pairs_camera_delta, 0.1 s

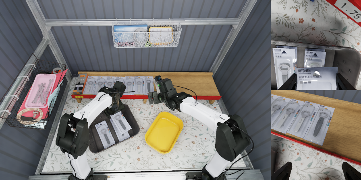R 125 27 903, -24 -10 97, 95 -23 22, 88. L -128 129 905, -10 43 90, 85 -43 30, 67. Camera 902, -1 -62 -78

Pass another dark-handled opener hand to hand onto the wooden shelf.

R: position x=+2 y=+25 z=-34 rotation rx=+4.4 ry=-0.9 rz=-8.6 grip=+1 | L: position x=+15 y=-13 z=-10 rotation rx=+1.5 ry=-0.3 rz=-3.7 grip=-14
